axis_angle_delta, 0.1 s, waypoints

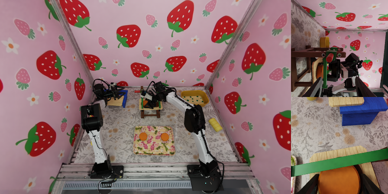R 455 59 124, 12 70 -70, 99 -17 0, 70. L 526 236 200, 32 -95 -1, 2 0 100, 57. Camera -116 63 893, 64 0 -77, -1 -100 0

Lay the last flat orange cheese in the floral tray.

right position: 0.0 0.0 0.2; rotation: 0.69 -0.69 0.23 0.3; gripper: 5.3
left position: -0.4 -2.2 -2.0; rotation: 0.09 -0.62 0.78 0.8; gripper: 6.2
